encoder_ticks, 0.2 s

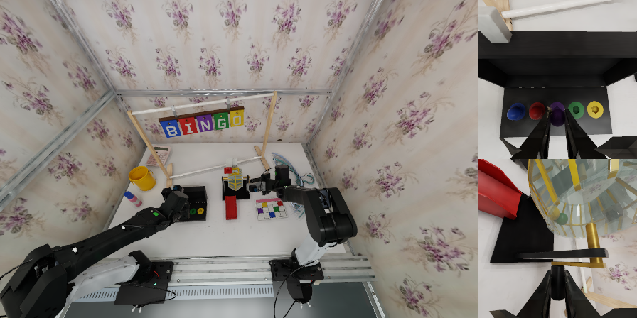R joints 7 100 42 16 -41 -87, 382 -148 81, 49 72 -50, 68 5 73, 18. L joints -35 68 30 -24 -19 -32, 248 200 63, 56 2 -83, 5 -100 1, 21. Camera -56 -60 791, 64 -2 -77, -2 -100 1
2125,3184,2528,2236,1577,1059,18,1651,2819,2393,1778,1830,1680,21

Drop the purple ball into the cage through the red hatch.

2125,3184,2528,2236,1577,1059,13,1583,2815,2532,1626,1779,1626,16
